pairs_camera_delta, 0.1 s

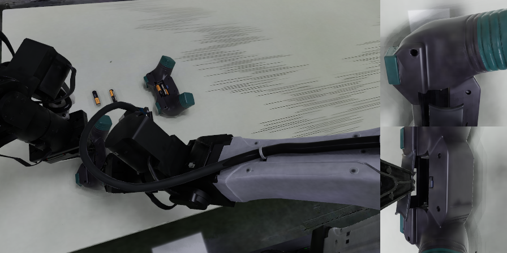R -147 90 510, -69 14 71, 72 10 68, 37. L -205 46 520, 17 34 92, 95 -32 -6, 21. Camera 562, 14 -50 -86

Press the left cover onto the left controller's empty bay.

R: position x=+0 y=+0 z=+0 grip=-7 | L: position x=-5 y=+9 z=+13 rotation rx=-2.4 ry=-1.3 rz=-0.2 grip=-6
